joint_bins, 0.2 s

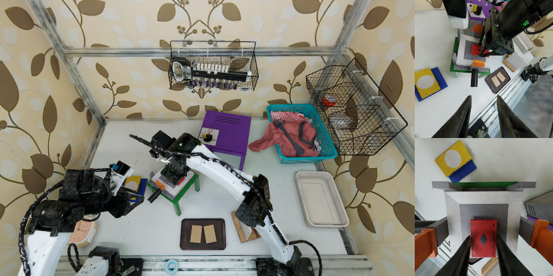R joints 55 129 136 -82 1 1, 280 89 184, 17 22 -96, 81 -59 1, 39. L joints -5 44 60 -71 35 12, 168 193 254, 42 -61 -67, -56 -76 33, 40. Camera -123 -40 907, 63 1 -78, 0 -100 -1

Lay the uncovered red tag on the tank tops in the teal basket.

126 102 117 114 143 129 70 128 128 128 128 128 128 108
